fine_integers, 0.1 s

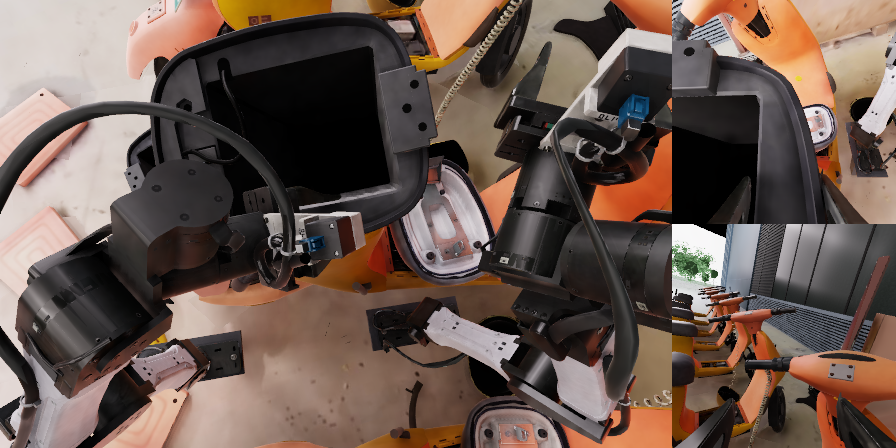R 225 -269 1071, 86 -47 19, -51 -83 22, 71. L 154 -44 926, 21 -87 -44, -94 -6 -33, 46. Camera 51 2 1321, 24 -11 -96, -15 -98 8
22475,-26910,107051,16965,-2357,19376,7137,15415,-4364,92610,15178,-17466,12813,4591

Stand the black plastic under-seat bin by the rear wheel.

24554,-29852,104175,16723,-2855,18264,7220,14974,-3113,95435,14298,-17546,14416,92
